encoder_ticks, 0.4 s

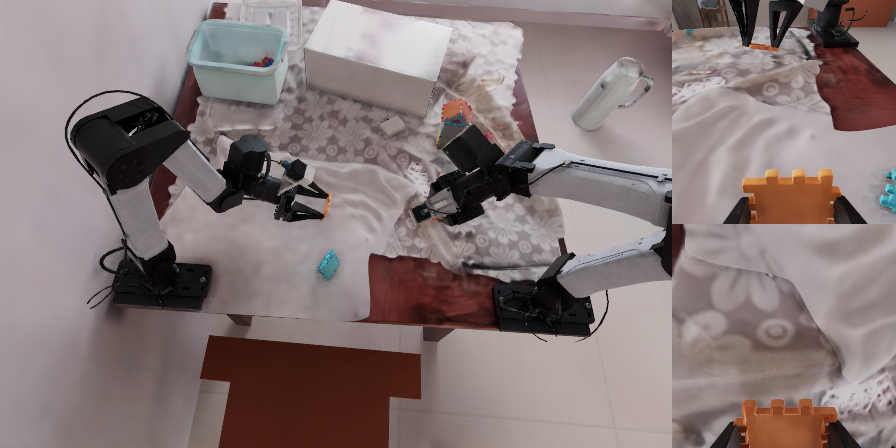R joints 48 78 46 -38 -5 -72, 182 -177 66, 17 31 -94, 83 46 30, 50. L joints -40 103 24 51 53 21, 172 77 64, -12 -95 -28, -99 11 3, 50. Camera -247 24 819, 45 2 -89, 7 -100 1
2594,2938,2566,1621,1994,1227,50,1591,3222,2321,2631,2656,2285,50

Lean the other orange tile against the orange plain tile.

2691,2849,2422,2036,1933,1611,43,1577,3264,2308,2717,2649,2282,43
